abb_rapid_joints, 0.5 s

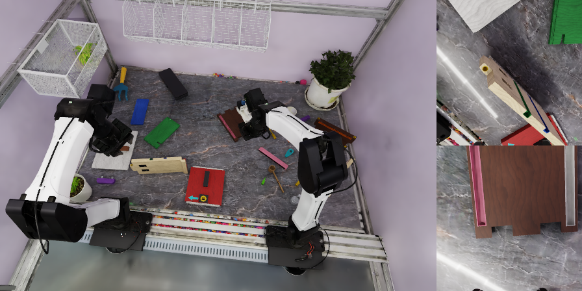R joints 27 106 79 -45 -2 -5, 371 -117 87, 27 16 -95, 51 -86 0, 34. L joints 1 66 71 -85 4 -58, 194 295 209, 17 -7 -98, 84 -51 18, 34. Camera -160 -30 888, 50 3 -87, 10 -100 2
T_ROB_R: MoveAbsJ [26.6,105.7,78.6,-44.8,-2.1,-4.6], vmax, fine, tool0;
T_ROB_R: g_MoveTo 34.4;
T_ROB_L: MoveAbsJ [1.2,65.6,70.7,-85.2,4.0,-58.4], vmax, fine, tool0;
T_ROB_L: g_MoveTo 34.2;

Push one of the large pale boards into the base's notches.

T_ROB_R: MoveAbsJ [26.5,105.7,78.3,-44.8,-1.9,-4.1], vmax, fine, tool0;
T_ROB_R: g_MoveTo 34.6;
T_ROB_L: MoveAbsJ [1.6,69.6,65.9,-81.5,11.3,-83.5], vmax, fine, tool0;
T_ROB_L: g_MoveTo 33.5;
